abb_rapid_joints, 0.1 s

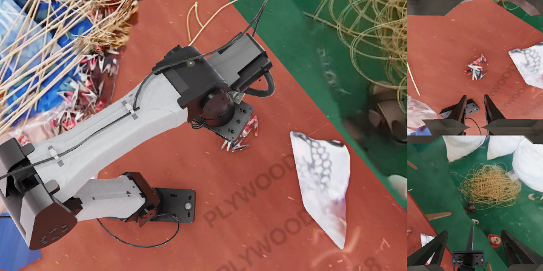R joints -14 76 99 -83 -7 -11, 276 -357 327, 51 -1 -86, -1 -100 0, 92. L joints -49 83 64 -71 0 -20, 156 131 121, -1 1 -100, -48 -88 0, 32. Camera 2 -4 844, 17 23 -96, 5 -97 -23
T_ROB_R: MoveAbsJ [-13.8,76.3,99.1,-82.8,-6.5,-11.3], vmax, fine, tool0;
T_ROB_R: g_MoveTo 92.2;
T_ROB_L: MoveAbsJ [-48.7,83.3,63.6,-71.2,-0.1,-20.0], vmax, fine, tool0;
T_ROB_L: g_MoveTo 32.2;

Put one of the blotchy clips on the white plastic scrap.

T_ROB_L: MoveAbsJ [-52.5,81.1,56.5,-66.3,-0.1,-18.4], vmax, fine, tool0;
T_ROB_L: g_MoveTo 23.8;
